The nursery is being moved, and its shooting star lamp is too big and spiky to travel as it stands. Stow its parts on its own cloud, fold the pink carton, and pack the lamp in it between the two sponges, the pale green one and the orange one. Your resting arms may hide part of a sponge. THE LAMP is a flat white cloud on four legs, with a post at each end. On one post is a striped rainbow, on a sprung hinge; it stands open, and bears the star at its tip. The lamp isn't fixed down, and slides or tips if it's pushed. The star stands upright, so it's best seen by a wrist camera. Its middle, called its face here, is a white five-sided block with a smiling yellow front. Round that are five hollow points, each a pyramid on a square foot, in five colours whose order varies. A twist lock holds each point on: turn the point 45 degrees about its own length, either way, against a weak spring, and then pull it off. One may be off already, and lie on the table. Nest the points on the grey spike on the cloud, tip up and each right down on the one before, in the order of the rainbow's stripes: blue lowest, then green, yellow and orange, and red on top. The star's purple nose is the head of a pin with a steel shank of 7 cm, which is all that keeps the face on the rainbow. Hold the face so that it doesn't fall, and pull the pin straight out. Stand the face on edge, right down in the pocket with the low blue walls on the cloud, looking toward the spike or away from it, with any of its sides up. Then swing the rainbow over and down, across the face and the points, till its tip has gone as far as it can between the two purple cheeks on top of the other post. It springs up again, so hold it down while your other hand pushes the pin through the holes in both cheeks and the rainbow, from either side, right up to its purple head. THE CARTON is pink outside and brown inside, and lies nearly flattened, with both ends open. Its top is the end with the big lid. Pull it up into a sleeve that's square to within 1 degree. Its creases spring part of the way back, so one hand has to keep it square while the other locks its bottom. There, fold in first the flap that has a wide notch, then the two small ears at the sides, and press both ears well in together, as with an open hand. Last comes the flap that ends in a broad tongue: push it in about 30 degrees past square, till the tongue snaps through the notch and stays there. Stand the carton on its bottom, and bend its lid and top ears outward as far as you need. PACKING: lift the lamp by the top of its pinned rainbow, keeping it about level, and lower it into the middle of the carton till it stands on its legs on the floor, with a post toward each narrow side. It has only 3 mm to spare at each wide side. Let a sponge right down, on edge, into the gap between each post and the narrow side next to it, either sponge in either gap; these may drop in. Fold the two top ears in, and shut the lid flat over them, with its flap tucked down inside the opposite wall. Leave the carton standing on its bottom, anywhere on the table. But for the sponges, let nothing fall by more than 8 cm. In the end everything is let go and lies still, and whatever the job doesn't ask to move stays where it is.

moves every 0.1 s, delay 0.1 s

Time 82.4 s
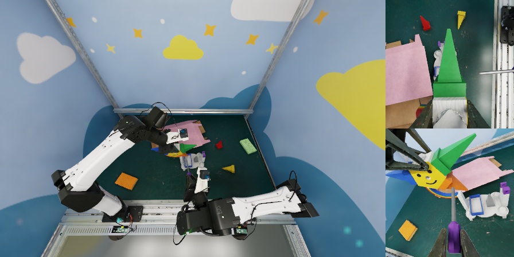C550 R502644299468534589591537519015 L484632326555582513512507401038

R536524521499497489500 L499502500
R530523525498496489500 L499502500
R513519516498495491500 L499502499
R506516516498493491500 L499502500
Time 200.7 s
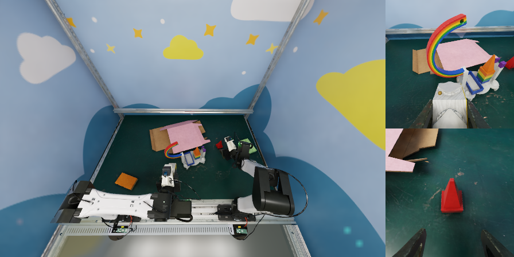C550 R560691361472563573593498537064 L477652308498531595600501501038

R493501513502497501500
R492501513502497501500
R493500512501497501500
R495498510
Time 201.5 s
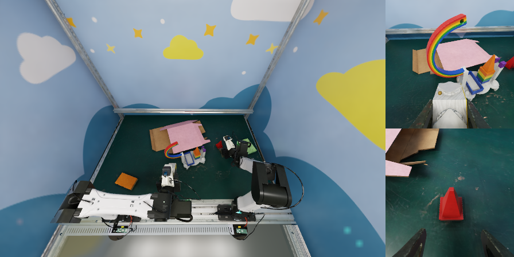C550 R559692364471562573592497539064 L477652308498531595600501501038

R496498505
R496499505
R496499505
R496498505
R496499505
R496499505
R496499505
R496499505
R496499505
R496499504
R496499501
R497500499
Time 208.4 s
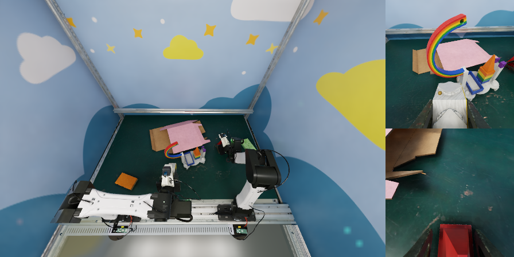C550 R554698374468559574591499541045 L477652308498531595600501501038

R500503497499500500488
R500502497499500500488
R500502497499500500488
R500502497499500500494
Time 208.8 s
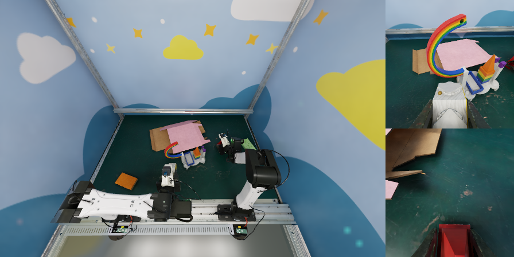C550 R554698374468559574591499541038 L477652308498531595600501501038

R500503497499500500494
R500503497499500500494
R499502497499500500504
R499502497
R500502497
R500502497
R500503497
R500503497
R500502497
R500502497
R499503497
R500502497
R500502497
R500503497
R500502497
R500502497
R500503497
R499503497
R499502497
R500502497
R500502497
R500502497
R500502497
R500503497
R500502497
R499502497
R499494497
R500486497
R499471494
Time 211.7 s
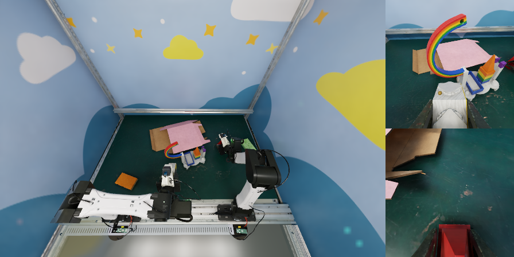C550 R554698374468560573591499541038 L477652308498531595600501501038

R499456492
R495440486501501501500
R491435479
R481437471499502501500
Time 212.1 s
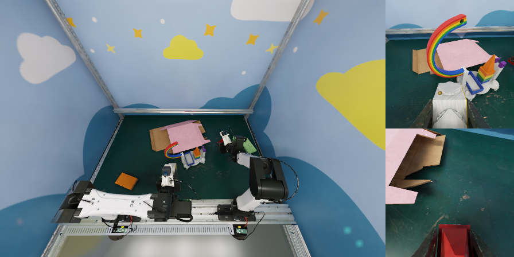C550 R553683370469558575592497540038 L477652308498531595600501501038

R472443467497503502500
R462450467495504502500
R459455469494505502500
R456459472494506501500
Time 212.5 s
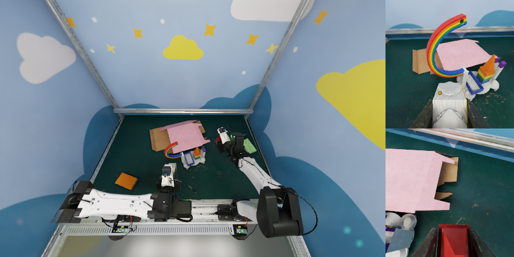C550 R539665361467557575591498542038 L477652308498531595600501501038

R457461475495508501500
R463467479496509501500
R470470483497509500500
R476472487499510500500
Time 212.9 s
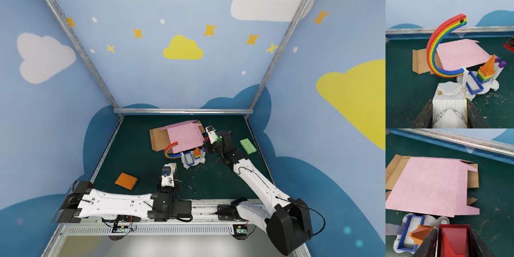C550 R522655354466559573590499543038 L477652308498531595600501501038

R487477492500509500500
R485481493500508501500
R484485494499507500500
R484485496500507500500
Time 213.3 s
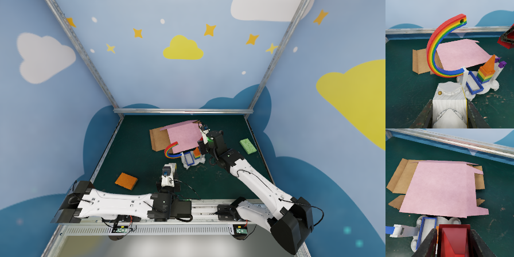C550 R513650350469560574592499540038 L477652308498531595600501501038

R487493497501505501500
R496501499501506501500
R499504501501505501500
R500508501501504501500
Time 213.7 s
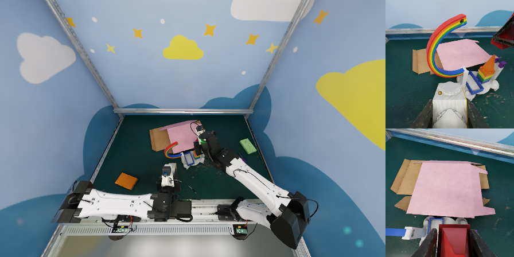C550 R510650349470560574593499538038 L477652308498531595600501501038

R500509501501503501500
R501508502502503501500
R500505503503502501500
R499504503503502502500
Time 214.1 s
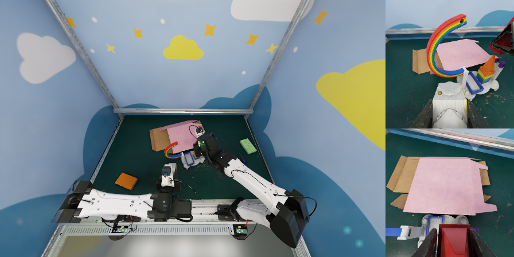C550 R510655349472561574593499537038 L477652308498531595600501501038

R499504503503502502500
R499502503502502502500
R499499502502502501500
R499497502502501501500
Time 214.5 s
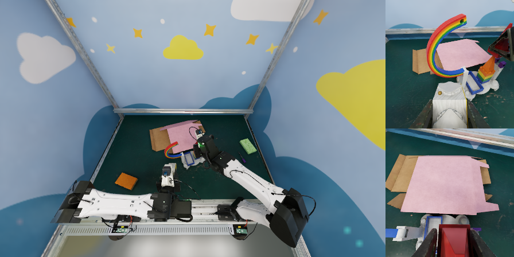C550 R510657349472561574593499536038 L477652308498531595600501501038

R500496502502501501500
R500496502502501501500
R500496502
R500496502
R500496502
R500496502
R500496502
R501497502
R501498501
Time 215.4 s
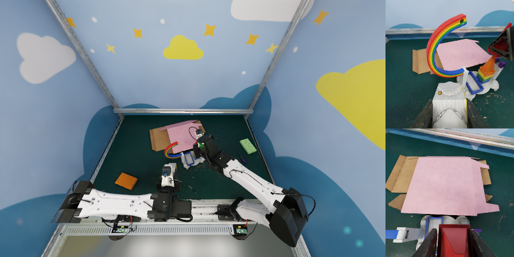C550 R510656349472560575593499536038 L477652308498531595600501501038

hold
hold
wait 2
R500509499
R500518499
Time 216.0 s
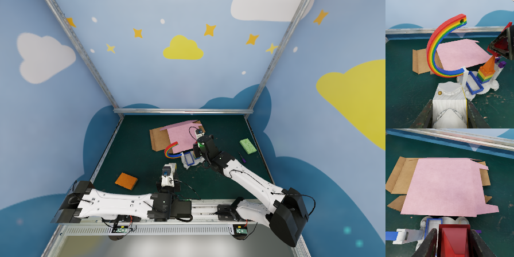C550 R510657349472560575593499536038 L477652308498531595600501501038

R499525499
R497525500
R496524502
R495523502502500502500
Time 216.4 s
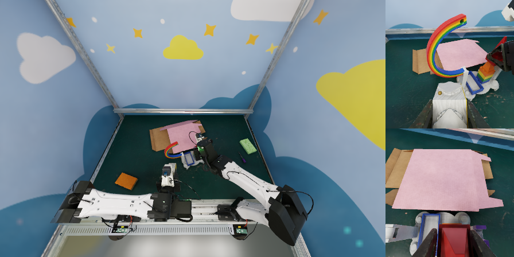C550 R510667348473561574593498536038 L477652308498531595600501501038

R496520503503501503500
R495517503503500503500
R496513503502500502500
R496513502
